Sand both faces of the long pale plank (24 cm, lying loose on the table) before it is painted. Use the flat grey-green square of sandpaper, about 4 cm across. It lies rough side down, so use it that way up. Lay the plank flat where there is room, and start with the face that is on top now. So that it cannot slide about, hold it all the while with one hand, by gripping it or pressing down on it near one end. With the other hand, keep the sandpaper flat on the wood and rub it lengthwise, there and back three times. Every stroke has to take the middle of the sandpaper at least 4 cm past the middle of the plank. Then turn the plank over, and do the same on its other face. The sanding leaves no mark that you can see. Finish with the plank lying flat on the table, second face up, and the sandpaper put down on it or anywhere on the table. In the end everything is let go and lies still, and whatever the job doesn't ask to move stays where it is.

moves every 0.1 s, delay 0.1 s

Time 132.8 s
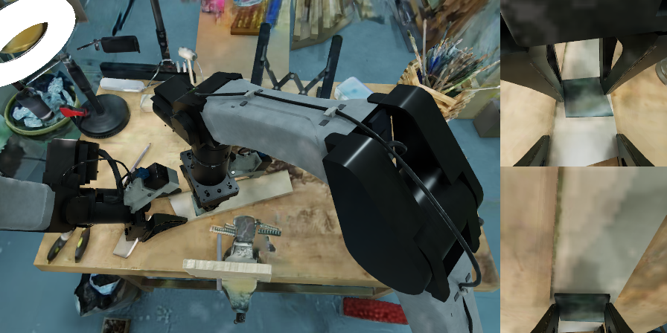C560 R486639313485598490543498410041 L473640312583552522527498404058

R550507508499502496490
R548506508499501496490
R546506507500501496490
R547506508500501496490
R544505507500502496490
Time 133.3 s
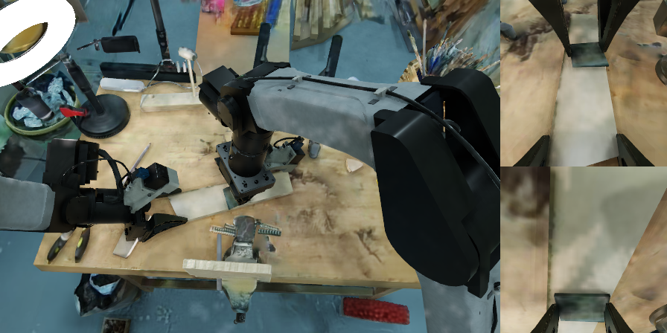C560 R501638317486598489542496409041 L473640312583552522527498404058

R538505506500501496490
R533504504500501496490
R530504503500501496490
R528503502500502496490
R527502501500502496490
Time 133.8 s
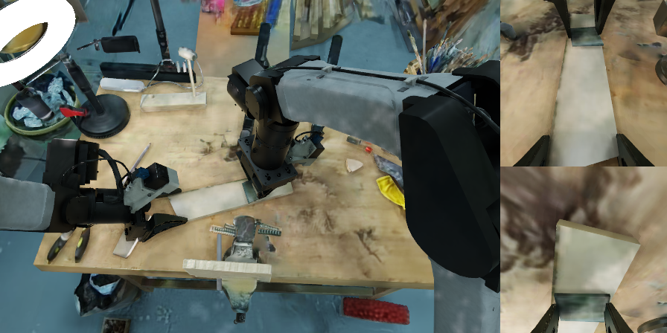C560 R508638320486598489542496410041 L473640312583552522527498404058

R526502501501502496490
R525503500501502496490
R522503499500502496490
R520503499500502496490
R520504499500503497490
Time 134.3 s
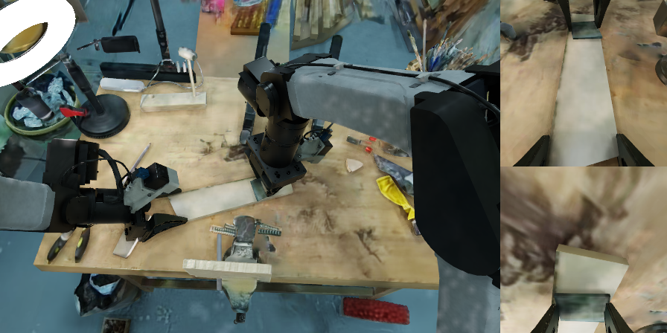C560 R511639320487598489543496410041 L473640312583552522527498404058

R519504499500503497490
R519504498499503497490
R517503498500503497490
R516503497500503497490
R500500500500500500490
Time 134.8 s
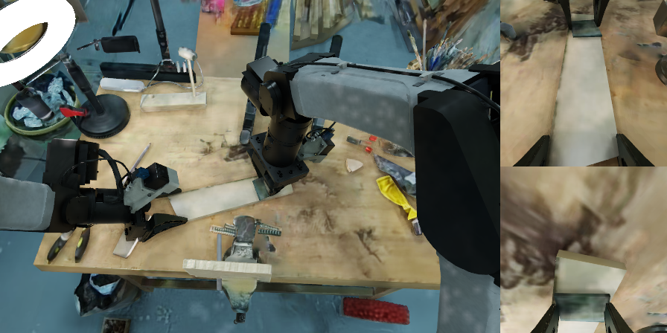C560 R512639321487598489543496410041 L473640312583552522527498404058

hold
hold
R501500502
R501500502
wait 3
R501500501500500500531 L501500500500500500521
R501500500500500500531 L501500500500500500521
R500500501500500500519 L501500500500500500514
L501499498
L501499498
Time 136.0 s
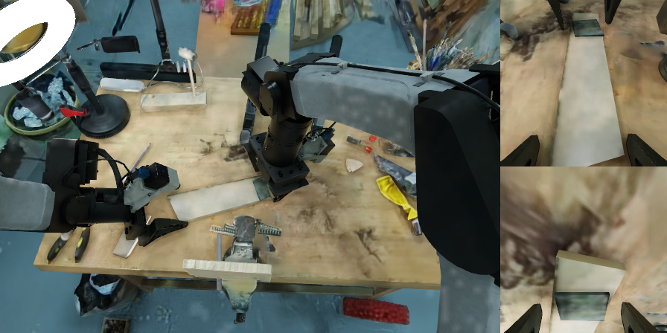C560 R512638321486599489543496410071 L473640312582552523527500404077

L502499498
R499489503503500502500 L502490501502501499500
R498478505506500504500 L502480504506501499500
R499458505510500506500 L501462506512501499500
R501438505514501508500 L501444508518502497500
R509434499513501508500 L499439498516504494500
R519443490509501505500 L496446488511505493500
R523464486504501502500 L498458482507506493500
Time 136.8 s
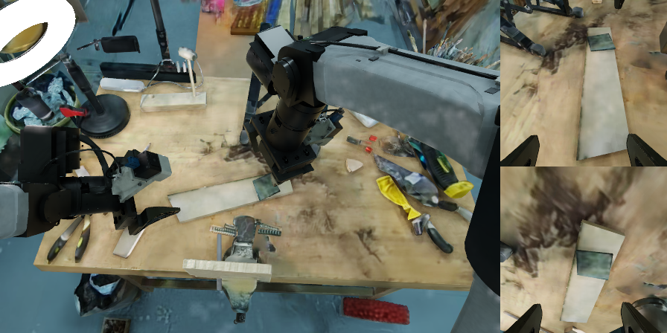C560 R512620322479598503543512411071 L468628314577554534532513406077

R522479485 L501463482507507493500
R516490487 L506471486506508492500
R511494490 L509477490506508492500
R508496492 L511481492505507491500
R508496493 L511482492504507491500
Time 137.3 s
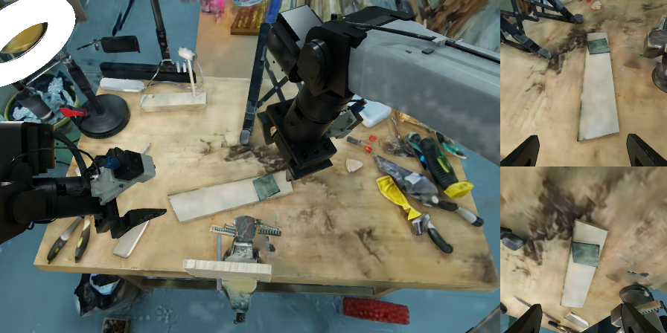C560 R515615320479598504543513411071 L466623312577554535531516406077

R508496493 L511481493504507491500
R508496493 L511480494504507491500
R508496493 L511480494504507491500
R508496493 L511480494504507491500
R505496495 L511480494504506491500
